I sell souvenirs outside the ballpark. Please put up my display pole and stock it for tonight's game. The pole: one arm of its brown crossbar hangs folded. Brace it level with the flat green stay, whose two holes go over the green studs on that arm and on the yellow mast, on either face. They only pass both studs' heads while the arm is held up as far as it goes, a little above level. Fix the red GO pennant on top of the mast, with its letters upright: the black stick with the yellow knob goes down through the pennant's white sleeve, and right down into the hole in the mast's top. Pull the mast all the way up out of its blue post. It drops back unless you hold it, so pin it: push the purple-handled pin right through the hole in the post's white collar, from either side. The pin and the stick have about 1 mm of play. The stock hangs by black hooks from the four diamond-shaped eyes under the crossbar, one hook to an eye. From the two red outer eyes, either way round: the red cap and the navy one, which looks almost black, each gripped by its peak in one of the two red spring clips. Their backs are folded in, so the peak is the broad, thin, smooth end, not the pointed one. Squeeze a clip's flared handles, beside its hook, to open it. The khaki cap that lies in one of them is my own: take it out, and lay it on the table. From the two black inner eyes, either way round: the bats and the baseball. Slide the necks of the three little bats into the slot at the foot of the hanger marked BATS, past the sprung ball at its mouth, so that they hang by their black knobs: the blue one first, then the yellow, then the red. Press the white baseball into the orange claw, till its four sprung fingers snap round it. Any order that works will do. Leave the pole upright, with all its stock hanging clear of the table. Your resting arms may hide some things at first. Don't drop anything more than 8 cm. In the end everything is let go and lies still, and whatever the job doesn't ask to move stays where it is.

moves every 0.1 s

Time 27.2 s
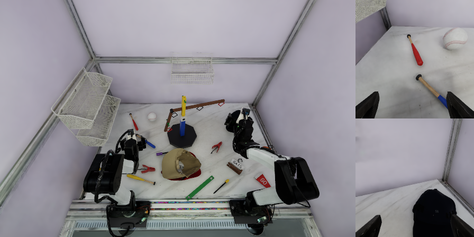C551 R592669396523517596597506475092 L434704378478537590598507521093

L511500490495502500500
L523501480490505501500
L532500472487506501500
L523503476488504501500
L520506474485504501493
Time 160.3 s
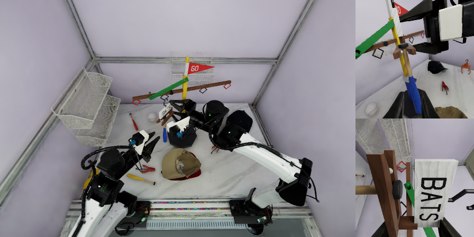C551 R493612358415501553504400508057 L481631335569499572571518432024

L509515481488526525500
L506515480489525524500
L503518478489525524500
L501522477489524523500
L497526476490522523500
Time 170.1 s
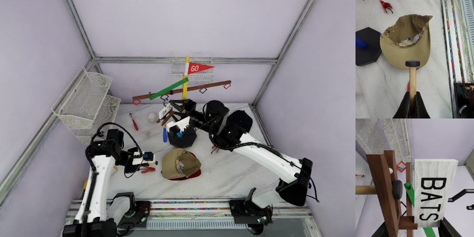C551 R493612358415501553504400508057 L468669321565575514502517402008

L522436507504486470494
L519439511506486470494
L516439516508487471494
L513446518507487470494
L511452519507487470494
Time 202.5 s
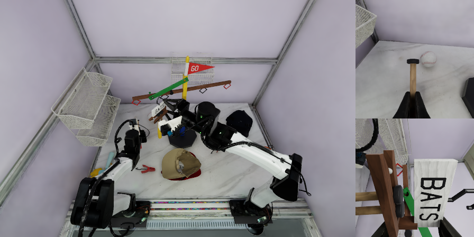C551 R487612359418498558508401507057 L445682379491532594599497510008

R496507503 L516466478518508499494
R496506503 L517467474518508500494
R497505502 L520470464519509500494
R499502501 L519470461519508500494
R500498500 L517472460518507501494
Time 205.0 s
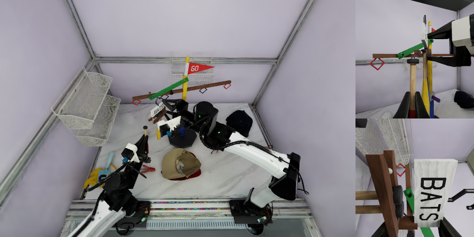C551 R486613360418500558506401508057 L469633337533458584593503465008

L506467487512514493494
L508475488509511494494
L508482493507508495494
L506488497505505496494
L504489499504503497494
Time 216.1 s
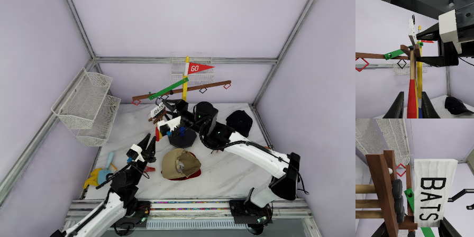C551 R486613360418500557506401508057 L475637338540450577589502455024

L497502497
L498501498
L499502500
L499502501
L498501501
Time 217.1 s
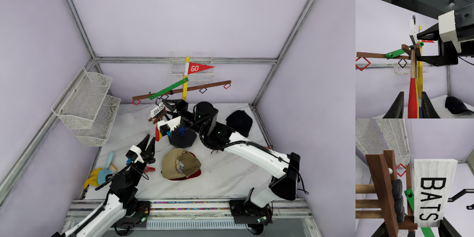C551 R486613360418500557506401508057 L475637338540450577589502455024

hold
R510511502500497496490
R521522504499493492490
R529532505499490488490
R522533501499489488490
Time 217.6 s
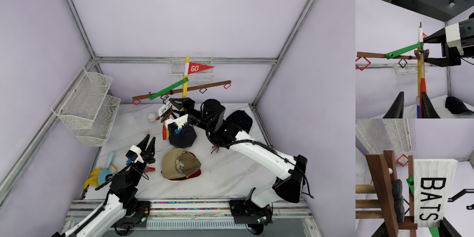C551 R494615364418503557502400509057 L475637338540450577589502455024

R518535500498487487490
R520537503498485485490
R525539504497484483490
R531537508498485486490
R530534507499485489490
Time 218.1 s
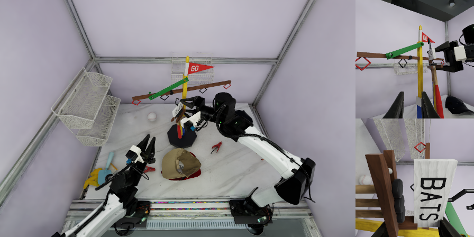C551 R507622370414515548489401510057 L475637338540450577589502455024

R526529504499485493490
R525527506500486496490
R525525510501486500490
R526523514503487502490
R524522520504489505490
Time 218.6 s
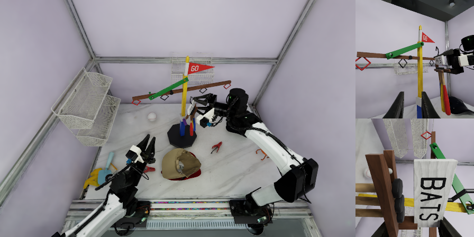C551 R522626378411513543488401507057 L475637338540450577589502455024

R520523523505490507490
R517527526504491508490
R513534530501494507490
R509536529499496506490
R505535525498498504490
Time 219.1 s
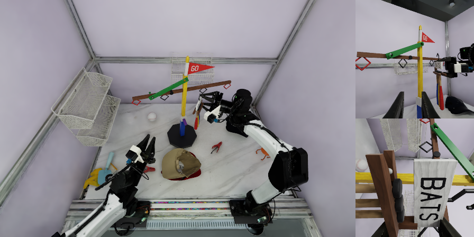C551 R530631389409502541497400500057 L475637338540450577589502455024

R503534521498498503490
R503531517497499502490
R503527516497499501490
R503524515497499500490
R503522515497498500490
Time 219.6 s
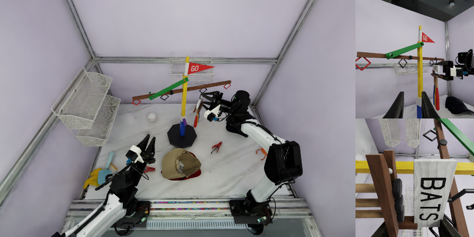C551 R532635395409499542501400498057 L475637338540450577589502455024

R502520515497498500490
R502516514497498500490
R501514513497498499490
R502514513497499499490
R502517513497499499490
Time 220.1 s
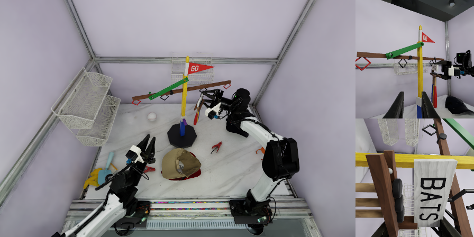C551 R533633398409497541501400496057 L475637338540450577589502455024

R501521510495499499490
R501522510495500499490
R501522510495500499490
R501522510495500499490
R501522510494500499490
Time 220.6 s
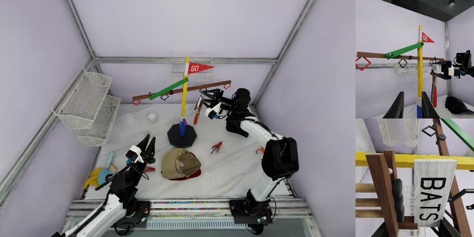C551 R533633398408496539502400494057 L475637338540450577589502455024

R501522510494501499490
R501522509494501499490
R501521509493502499490
R502520509493503498490
R502520509492504498490
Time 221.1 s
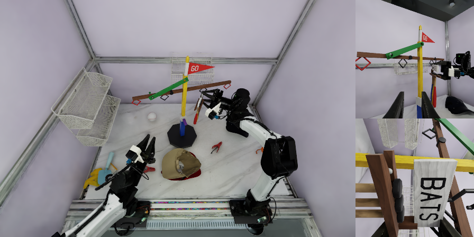C551 R532634398407495537502400492057 L475637338540450577589502455024

R502520509492504498490
R497517499492503499490
R493514491492503499490
R491513485493503499490
R492510483493503499490
R490512481493501498490
R488514480493498498490
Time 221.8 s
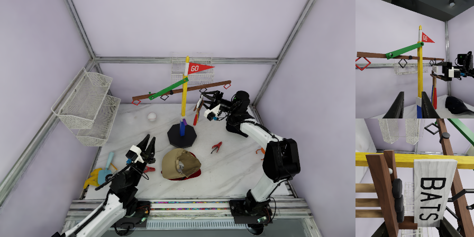C551 R533635397410496544502400496057 L475637338540450577589502455024

R487516478493497498490
R487516479493495498490
R490508483498495499490
R495494487504495501490
R496492489506495501490
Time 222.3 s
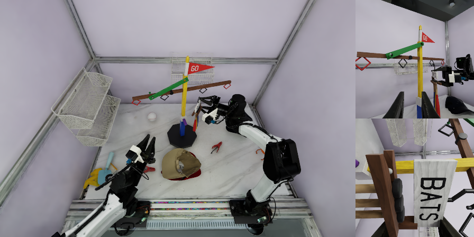C551 R531643396410504544499400506057 L475637338540450577589502455024

R496494490507495501490
R495493489507495501490
R495492488507495501490
R495489487507495502490
R495487487507495502490
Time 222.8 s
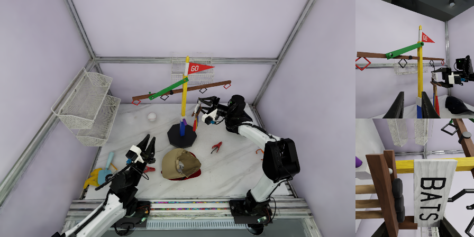C551 R531645396410504544499400507057 L475637338540450577589502455024

R495487487507495502490
R494487487507495501490
R496488489506495501490
R497489491505496501490
R498490492504497501490
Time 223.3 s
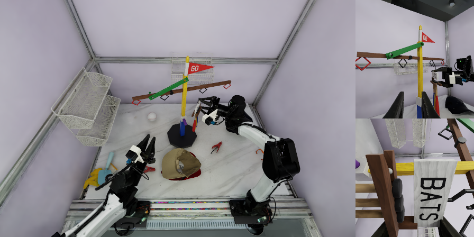C551 R530644395409501541500400503057 L475637338540450577589502455024

R499492494503498500490
R499494495
R500494496
R500495497
R500498499
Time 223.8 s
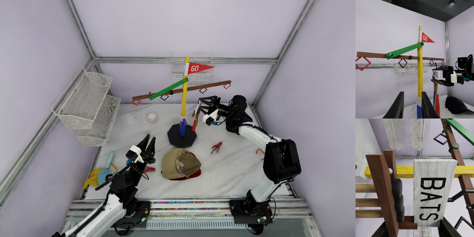C551 R530641393408499540501400500057 L475637338540450577589502455024

hold
R499503501
R499503501
R499503501
R499502501
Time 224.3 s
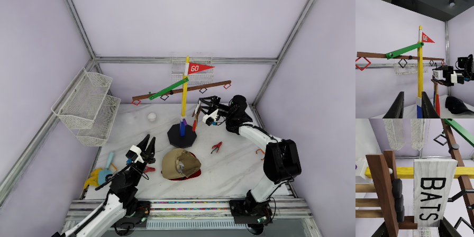C551 R530642393408500540500400500057 L475637338540450577589502455024

R500502501
hold
hold
hold
R506498508499499500490
R511495514499498500490
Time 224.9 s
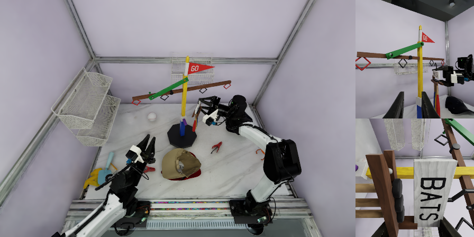C551 R530641393408500539500400501057 L475637338540450577589502455024

R511495515
R511499520
R510506520497499500490
R508507520496499500490
R508506518497500500490
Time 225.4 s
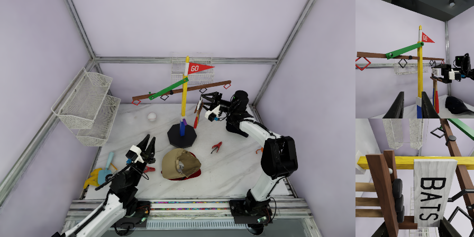C551 R533639398407500537500400500057 L475637338540450577589502455024

R507503515
R507502515
R507502514
R505503515
R504504515498502500490
